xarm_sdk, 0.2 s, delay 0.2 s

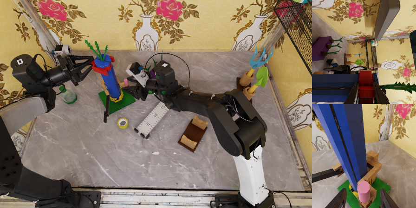R 427 128 142, 27 93 -23, 96 -28 -3, 49. L 430 236 272, 54 -84 0, -8 -6 99, 22. Camera 10 -9 726, 49 3 -87, 2 -100 -2
right.set_servo_cartesian([427.2, 128.4, 142.3, -173.8, -76.4, 67.6])
right.set_gripper_position(461)
left.set_servo_cartesian([429.6, 236.0, 272.3, 90.2, -5.8, 32.5])
left.set_gripper_position(205)

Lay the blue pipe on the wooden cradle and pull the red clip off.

right.set_servo_cartesian([421.7, 94.8, 193.1, -186.1, -79.7, 65.3])
right.set_gripper_position(471)
left.set_servo_cartesian([429.6, 236.1, 272.2, 90.1, -5.8, 32.5])
left.set_gripper_position(173)
